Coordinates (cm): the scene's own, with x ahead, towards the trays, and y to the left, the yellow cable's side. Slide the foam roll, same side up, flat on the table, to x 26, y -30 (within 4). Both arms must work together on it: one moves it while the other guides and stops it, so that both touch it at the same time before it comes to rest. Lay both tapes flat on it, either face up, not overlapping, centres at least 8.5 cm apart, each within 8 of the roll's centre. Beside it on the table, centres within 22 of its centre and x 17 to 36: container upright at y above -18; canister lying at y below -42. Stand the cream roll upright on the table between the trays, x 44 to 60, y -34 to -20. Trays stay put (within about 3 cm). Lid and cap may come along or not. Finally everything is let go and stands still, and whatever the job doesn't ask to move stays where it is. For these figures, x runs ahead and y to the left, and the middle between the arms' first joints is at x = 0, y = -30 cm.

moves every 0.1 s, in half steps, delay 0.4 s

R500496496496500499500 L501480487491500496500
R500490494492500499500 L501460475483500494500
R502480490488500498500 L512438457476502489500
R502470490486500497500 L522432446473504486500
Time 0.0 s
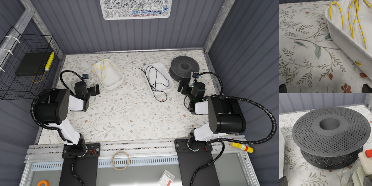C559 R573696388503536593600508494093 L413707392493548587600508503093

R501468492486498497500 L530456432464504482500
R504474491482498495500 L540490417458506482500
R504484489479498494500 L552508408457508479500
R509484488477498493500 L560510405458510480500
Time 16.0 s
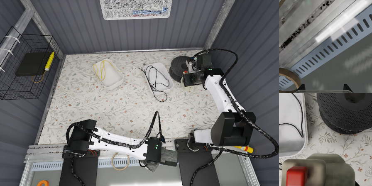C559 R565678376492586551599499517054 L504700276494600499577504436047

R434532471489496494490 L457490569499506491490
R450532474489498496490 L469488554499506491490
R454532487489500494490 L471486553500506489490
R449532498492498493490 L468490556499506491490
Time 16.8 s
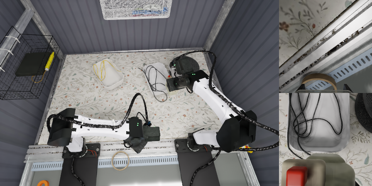C559 R543678369485587548596502528054 L491699293495600499577503436047

R428514543502496494490 L451496571500502494490
R442518534 L466494556501504492490
R448518540501498496490 L467494552501506492490
R447516548501498496490 L462496556500506494490
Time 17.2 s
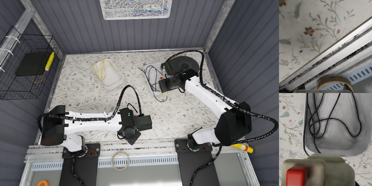C559 R531680369483588544594501533054 L482698303496600498578502437047

R435516559501498496490 L452498570502502494490
R448518547 L465496553502504494490
R453522546502498494490 L464498549502506494490
R453522551502498494490 L460500555502506494490
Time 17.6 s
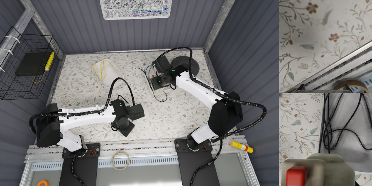C559 R520680374481588543593502538054 L475698313496600498580502439047

R442522563502496494490 L450500571502504494490
R454524549500496494490 L464498555503506493490
R457528546500496494490 L467498554505510493490
R454528547500496494490 L463500559505510493490
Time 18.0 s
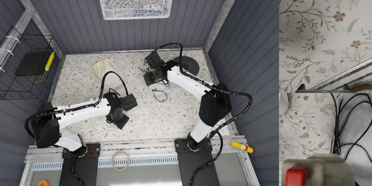C559 R512681380479588544592502540054 L469698321496600497581501441047

R443530555500494494490 L453502572505506493490
R457532541497496490490 L465502557505506493490
R464546533495496490490 L469508559504510495490
R469558531493496489490 L466512566504512495490
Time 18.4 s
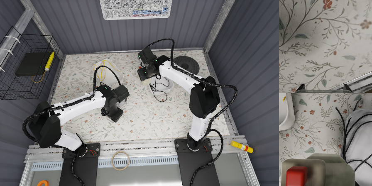C559 R502681390477586545591502542054 L460699331497600497582501443047

R465564536493496489490 L460514577504510495490
R468582533493496489490 L471530570507512494490
R473596526493496489490 L484546560509514493490
R483600517493496489490 L494560543509512493490
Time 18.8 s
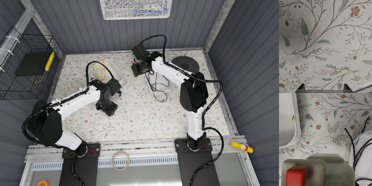C559 R493681398475585546590503543054 L452700339497600496583500444047

R485592518495496492490 L498564527507508494490
R487570517498496493490 L503550520507506494490
R487558517 L507532522508504495490
R488552515 L507520522508502495490
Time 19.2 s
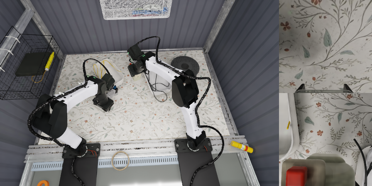C559 R489691403477587543590502544054 L446705347497600495582500442047

R488550515 L504516519508502497490
R491552512 L501516513506502496490
R495552507 L500512511
R499552504498498495490 L500510511
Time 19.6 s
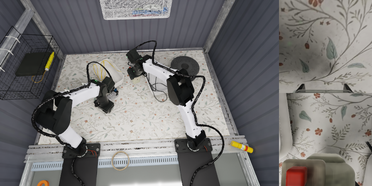C559 R488699404479589541590501545054 L446712348497600495580499441047

R500550500498498495490 L500506511
R503554499496498494490 L501506509503502497534
R503560497497498492490 L499506508503502499534
R505562493495498492490 L499506508503502499528
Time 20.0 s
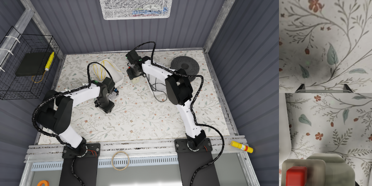C559 R486702406478588542589501545054 L446714349498600497580500440047

R507560492495498492490 L499506508
R508558490495498492490 L499506508
R508554490495498492523 L499506508
R508552490495498492523 L500506506
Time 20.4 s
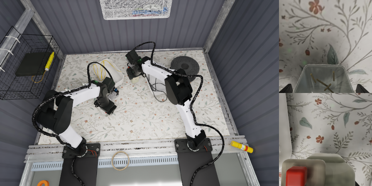C559 R485702407477587544589502545054 L446714349498600498580500440079

R508550490495498492520 L500506506
R512554485492498488500 L500504506
R515556482490498488500 L499504504
R515558482490498488500 L499504504
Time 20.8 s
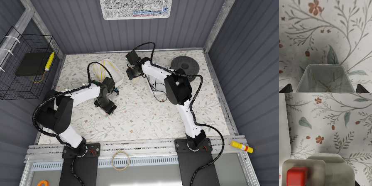C559 R485703407477587544589502545055 L446714349498600498580500440079

R515558482490498488500 L499504504
R515558482490498488500 L499504504
R516558480490498488500 L499504504
R516558480490498488500 L499504504
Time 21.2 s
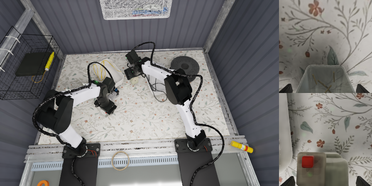C559 R484702408475585546589502545075 L446714349498600498580500440079

R516556480490498488500 L499504504
R515554482490498488500 L499502504
R515554484490498488500
R515552484490498488500
R515552484490498488500
R515552484490498488500
R515552484490500488500
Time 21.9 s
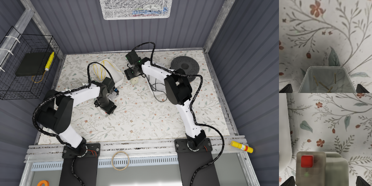C559 R484703408475586545589502545075 L446715350499600499580500440079

R515552484490500488500
R515552484489500489500
R515552484489500489500
R515552484490500488500
R515552484490500488500
R515552484490500488500
R515552484490500488500
R515552484490500488500
R515548484491500490500
R512536485493500491500
R511520489496500494500
R507510492
R507510492
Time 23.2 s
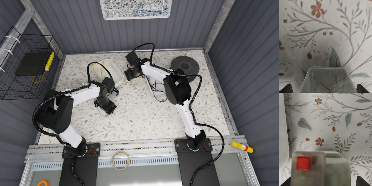C559 R485706408477587544589501545075 L446715350499600499580500440079

R507510492
R507508494
R506506496
R506506496
R509480488 L500486500
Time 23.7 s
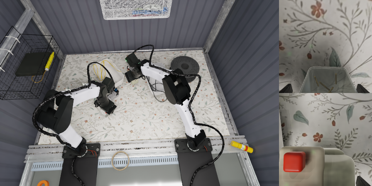C559 R485708407478588543589500545075 L446715350499600499580500440079

R511456483 L500474500
R516412474 L500448500
R518366468 L503422503
R545336477505502504492 L510404508504494495493
R540356490509502505492 L507424505504494495493
R566374489505504504500 L508430497502488494500
R585424496502506501488 L511448493498484493487
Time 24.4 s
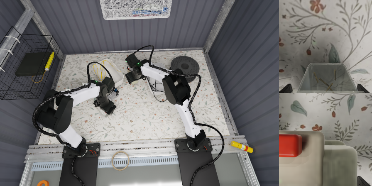C559 R487708404482590539589499545075 L446713349498600497580500440079

R603452499498510499488 L520450499500480489487
R610464499499510502494 L525454503503478486493
R574470496 L521464501502482488500
R566470500502504505488 L523466502503482486487
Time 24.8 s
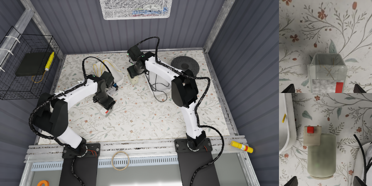C559 R492690402480589542589499545066 L447703351499600499581500441070

R567470504504504506488 L528466506505480487488
R582470503504506506494 L531464510506478485494
R566466508507506505500 L527466508506482485500
R566464512507508505489 L527468508506482485488
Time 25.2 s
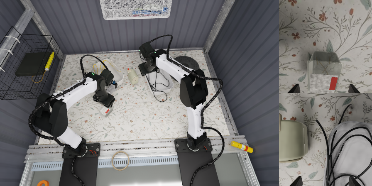C559 R508688403485590541592498539054 L448700351502600499585498448058

R567468515507508505489 L531468508506482485488
R580474513502510505494 L534466511506480483493
R567472510502508505500 L531466514508484484500
R569472511503510503490 L533468515506482483487
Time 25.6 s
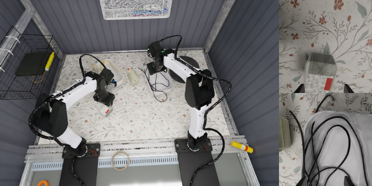C559 R519688404487591540594498534043 L450699352505600499589495456046

R569472509501510503490 L535468515506482483488
R580474509497514501495 L539466517507480481494
R564472505499510504500 L535470515506484483500
R567472510497512503491 L536470514506484483488
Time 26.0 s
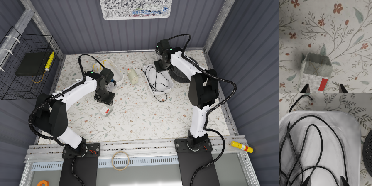C559 R531688407490591541596498528033 L451699352509600499593491463034

R566472517495514502491 L537470514506482483488
R576474525493516502495 L541470516505480482494
R562490517491512501500 L537470516506486483500
R565506510485514501493 L535472515506486485494
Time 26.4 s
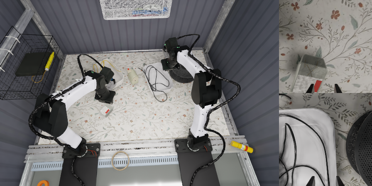C559 R540688409493592539598498522026 L453698353512599499595488471025

R567508508483514500493 L534474513504486484494
R578502519482518502500 L536474514504486484500
R562498511487514501500 L534474513503490486500
R562502504484514503500 L532474512505492487495
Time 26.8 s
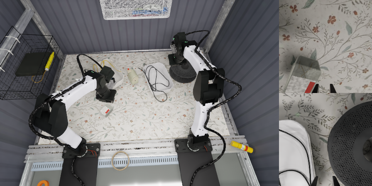C559 R552685414497592539599498512016 L455697353517599501597484479012

R556506500484512503500 L528476511504494489495
R554506505484512503500 L527480508504494489500
R552508503484510503500 L527480508504496489500
R546508496486510503500 L525480507504496491500
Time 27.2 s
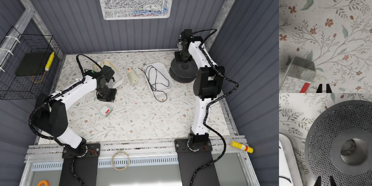C559 R562686419501594535600498504011 L457696354519598501597481485005

R528504489488506504500 L523480507504498491500
R516508485490504503490 L523480507504500491500
R513510488492502503490 L523480507504500491500
R514514492492502503500 L521480506505500493500
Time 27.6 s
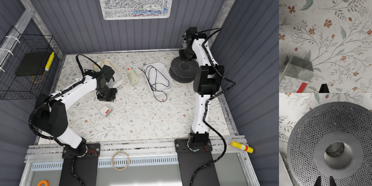C559 R571687423503595530600498498011 L457696354521598502597480489000

R517518494492504503500 L521480508505500493500
R517520494492504503500 L521480508505500493500
R517514496494504504500 L521480508505500493500
R514510497 L521480508505500493500
